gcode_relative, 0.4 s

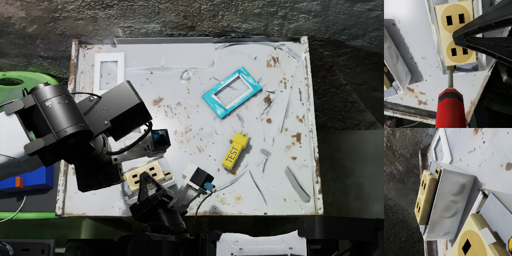R 156 111 719, 84 44 -32, -12 -42 -90, 0. L 157 161 815, 2 -1 -100, -97 -24 -2, 22. Camera -1 -8 1504, 31 4 -95, 1 -100 -3

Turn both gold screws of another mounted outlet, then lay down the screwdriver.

T1 G91 G1 X0.0 Y0.0 Z-0.4
T2 G91 G1 X2.8 Y-4.8 Z23.1 A-0.5 B0.0 C11.8 S10.5
